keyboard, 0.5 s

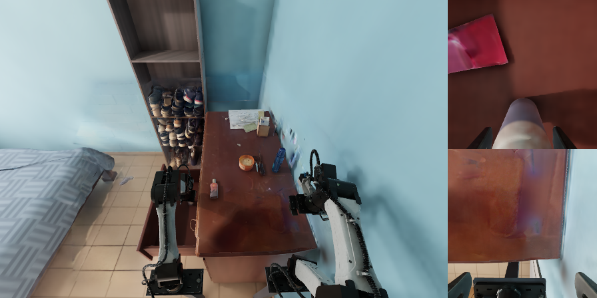R 306 639 298, 0 97 25, 100 0 2, 93. L -221 996 538, 5 94 33, 99 0 -13, 54. Camera 839, 0 72 70, 100 0 0

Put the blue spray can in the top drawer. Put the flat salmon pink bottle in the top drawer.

R> x1 L> r1 w1 z28
